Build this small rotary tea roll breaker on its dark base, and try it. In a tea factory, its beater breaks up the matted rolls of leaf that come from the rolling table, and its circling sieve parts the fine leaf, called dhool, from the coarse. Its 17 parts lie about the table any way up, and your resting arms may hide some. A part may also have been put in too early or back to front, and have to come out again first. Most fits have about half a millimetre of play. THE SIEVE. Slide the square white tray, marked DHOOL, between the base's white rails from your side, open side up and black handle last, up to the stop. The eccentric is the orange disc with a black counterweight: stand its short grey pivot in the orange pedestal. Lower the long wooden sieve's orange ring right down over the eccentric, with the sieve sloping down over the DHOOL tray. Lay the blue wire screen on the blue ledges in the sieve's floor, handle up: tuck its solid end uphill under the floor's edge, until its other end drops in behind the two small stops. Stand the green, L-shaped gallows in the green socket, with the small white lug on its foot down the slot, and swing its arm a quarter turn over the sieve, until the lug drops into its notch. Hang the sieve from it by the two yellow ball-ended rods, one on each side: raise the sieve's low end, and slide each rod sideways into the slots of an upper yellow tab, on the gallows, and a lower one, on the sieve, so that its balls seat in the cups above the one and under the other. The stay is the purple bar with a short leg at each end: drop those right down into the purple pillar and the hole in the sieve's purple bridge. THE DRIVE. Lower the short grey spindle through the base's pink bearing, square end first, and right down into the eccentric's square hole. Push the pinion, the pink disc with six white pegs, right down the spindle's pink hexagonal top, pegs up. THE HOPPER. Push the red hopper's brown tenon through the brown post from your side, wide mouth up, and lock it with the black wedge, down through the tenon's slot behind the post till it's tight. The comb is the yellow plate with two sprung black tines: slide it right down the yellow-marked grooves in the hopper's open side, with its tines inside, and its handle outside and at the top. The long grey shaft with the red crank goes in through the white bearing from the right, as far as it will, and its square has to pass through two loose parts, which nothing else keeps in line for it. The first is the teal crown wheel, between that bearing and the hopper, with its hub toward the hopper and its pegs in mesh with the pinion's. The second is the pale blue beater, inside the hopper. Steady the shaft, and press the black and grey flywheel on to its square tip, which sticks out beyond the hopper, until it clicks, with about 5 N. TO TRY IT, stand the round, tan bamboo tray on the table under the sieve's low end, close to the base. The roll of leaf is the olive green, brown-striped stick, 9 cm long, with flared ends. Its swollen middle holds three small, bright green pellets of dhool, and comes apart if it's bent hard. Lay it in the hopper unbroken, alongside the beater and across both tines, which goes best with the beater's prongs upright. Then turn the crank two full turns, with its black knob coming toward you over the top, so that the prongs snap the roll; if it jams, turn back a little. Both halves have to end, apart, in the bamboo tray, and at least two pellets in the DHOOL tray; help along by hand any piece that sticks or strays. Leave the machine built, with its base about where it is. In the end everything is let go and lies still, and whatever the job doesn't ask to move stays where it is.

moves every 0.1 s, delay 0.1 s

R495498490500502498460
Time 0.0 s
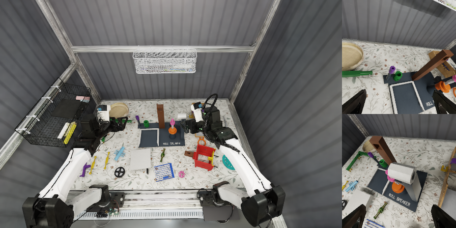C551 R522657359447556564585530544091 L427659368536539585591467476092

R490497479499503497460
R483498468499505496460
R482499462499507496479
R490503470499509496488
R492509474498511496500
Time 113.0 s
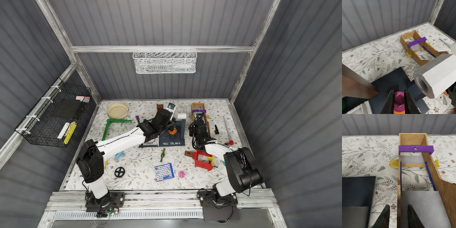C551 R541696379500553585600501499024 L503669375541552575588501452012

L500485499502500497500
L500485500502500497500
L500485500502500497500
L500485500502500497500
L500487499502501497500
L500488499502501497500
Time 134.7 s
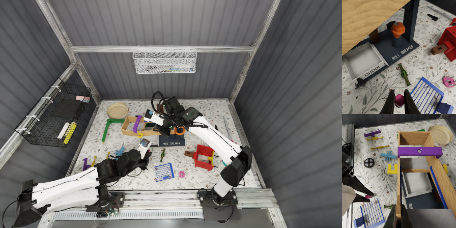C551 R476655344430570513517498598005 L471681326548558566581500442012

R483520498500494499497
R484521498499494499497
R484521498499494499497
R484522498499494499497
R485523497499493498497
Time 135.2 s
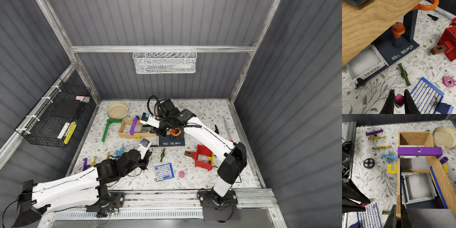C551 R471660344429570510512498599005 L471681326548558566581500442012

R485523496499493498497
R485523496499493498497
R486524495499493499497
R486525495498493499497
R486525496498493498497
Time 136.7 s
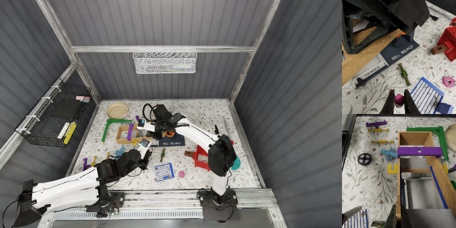C551 R465676348429570503501497600005 L471681326548558566581500442012

R501514501497498498497
R501512500497498498497
R501510499497498499497
R500509498497498499497
R500509498497498499497
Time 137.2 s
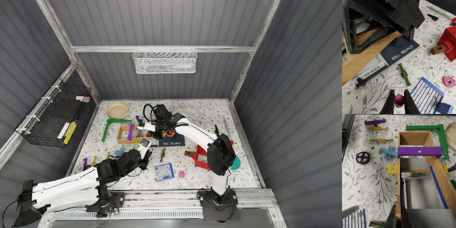C551 R465677349429571503501497600005 L471681326548558566581500442012

R500510498497498498497
R501509498497499498497
R501506498
R502502498
R502500498
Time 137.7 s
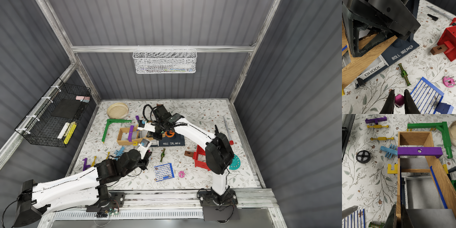C551 R464680349430571500500499600005 L471681326548558566581500442012

R501499498
R501499499
hold
hold
R499498500
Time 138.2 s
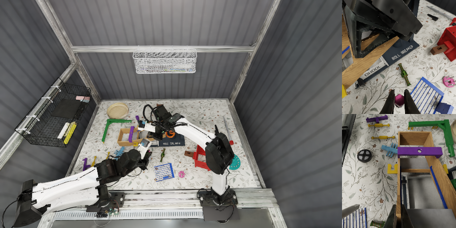C551 R465680348431572499500501600005 L471681326548558566581500442012

R499497501
R499497501
R499497501
R501495505
R502493510502501501497
R504493515
R505497518
R503501513
R503504510
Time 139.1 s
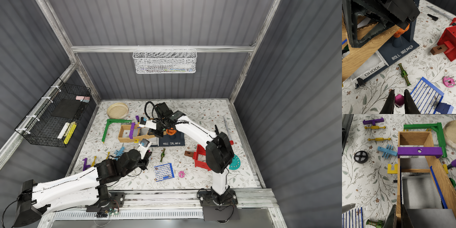C551 R467678354430571502502498600005 L471681326548558566581500442012

R503504507
R503503508
R501501505
R502501506
R502501506
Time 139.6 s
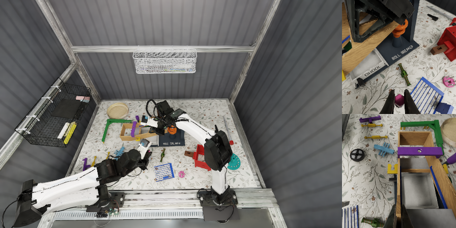C551 R468679356430571502502499600005 L471681326548558566581500442012

R502502508
R502502508
R501502505
R500502502
hold
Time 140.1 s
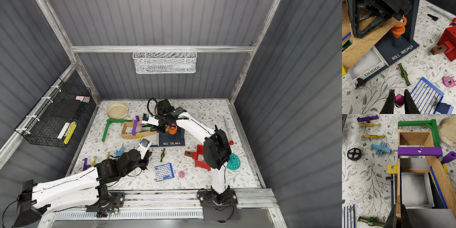C551 R469679359430571502502499600005 L471681326548558566581500442012

hold
hold
hold
hold
hold
hold
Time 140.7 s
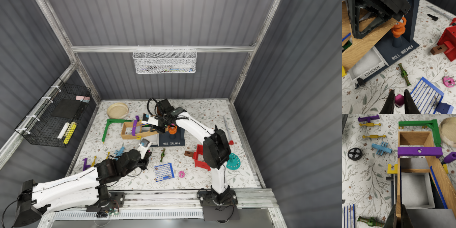C551 R468679359430571501501499600005 L471681326548558566581500442012

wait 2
R500502500499499500497
R501504499
R501506499
R501507499
R501509499
R501511499
R501513499
R501514499
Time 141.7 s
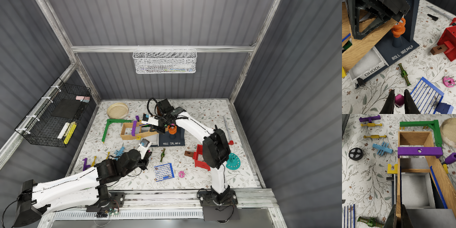C551 R468680359430571500500499600005 L471681326548558566581500442012

R501515499
R501515500
R501514500
R501512499
R501511499
